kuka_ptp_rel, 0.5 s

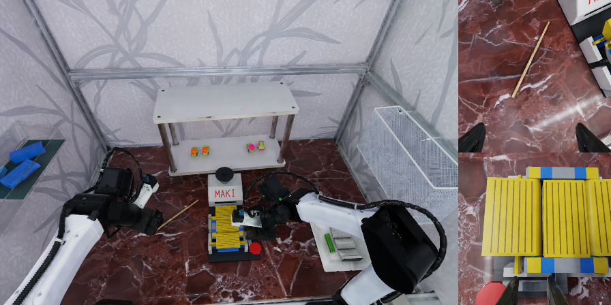R joints 33 90 51 -29 -27 -52, 234 -62 80, 2 56 -83, 100 -1 1, 25. L joints -6 65 58 -57 8 15, 253 248 184, 41 -19 -89, -42 -91 1, 87. Camera -116 22 828, 70 -4 -72, -6 -100 0

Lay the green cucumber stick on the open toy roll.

R: PTP_REL {A1 -2.11, A2 -1.19, A3 -1.30, A4 -0.42, A5 -0.76, A6 -1.15}
R: GRIP(25.8)
L: GRIP(87.9)
